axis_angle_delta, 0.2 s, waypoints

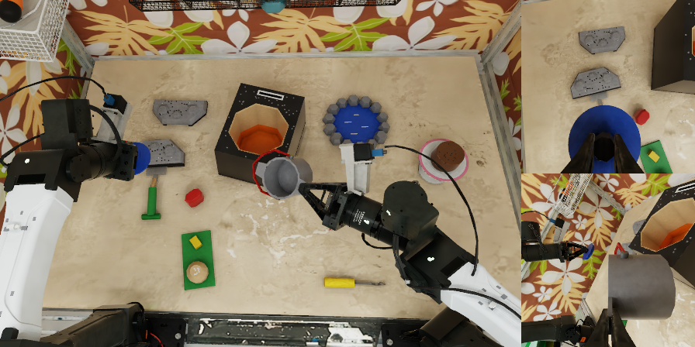R 247 -42 240, 50 84 -22, 41 -46 -79, 4. L 330 306 215, 53 -7 -84, -18 -98 -3, 20. Camera 3 0 866, 40 6 -91, 3 -100 -5

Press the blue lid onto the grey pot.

right position: -1.2 2.3 1.3; rotation: 0.53 0.64 0.55 22.9; gripper: 0.0
left position: 0.0 0.0 0.0; gripper: 0.0
